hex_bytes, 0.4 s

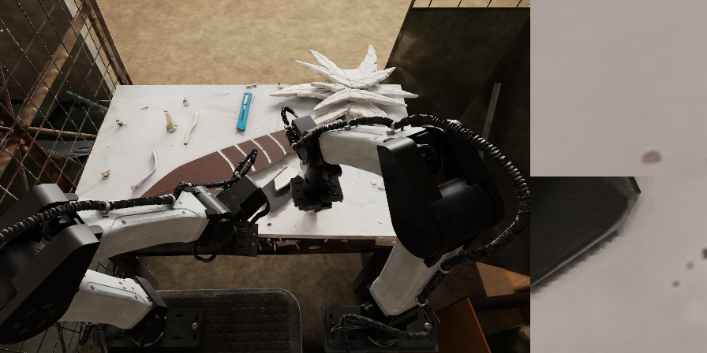R 103 692 367, 0 100 -1, 99 0 12, 13. L -85 711 290, 2 98 22, 100 -1 -5, 86. Camera 705, -1 84 55, 100 1 0

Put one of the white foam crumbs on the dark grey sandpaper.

7FF7FA800800800800FFF7FE8028067FB7FF7F121F
